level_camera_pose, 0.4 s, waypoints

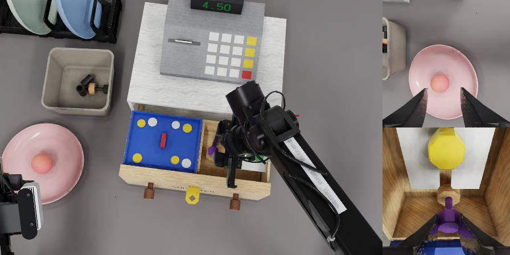R 65 782 171, -39 92 4, -12 -1 -99, 21. L -293 706 74, 20 90 40, 5 40 -92, 32. Camera 907, 2 96 28, 100 -2 0
R516696293461592504488499401021 L427676268520590540505540408032

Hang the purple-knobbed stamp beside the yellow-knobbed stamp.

R516696293460591505488500401000 L427676268520589540505540409032
